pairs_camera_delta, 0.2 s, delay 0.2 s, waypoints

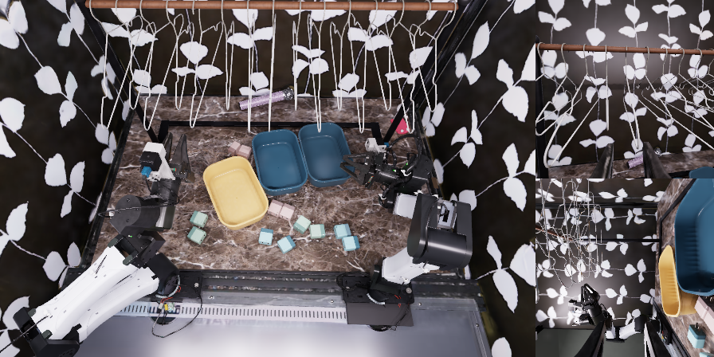R 224 -46 884, -93 -32 16, -2 51 86, 35. L -201 -86 682, 14 -97 18, 99 13 -7, 26. Camera 961, 0 -49 -87

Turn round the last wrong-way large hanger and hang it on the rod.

R: position x=+0 y=+0 z=+0 rotation rx=+0.0 ry=+0.2 rz=+0.3 grip=+1 | L: position x=+17 y=-40 z=+22 rotation rx=+2.2 ry=+2.4 rz=+1.6 grip=+1
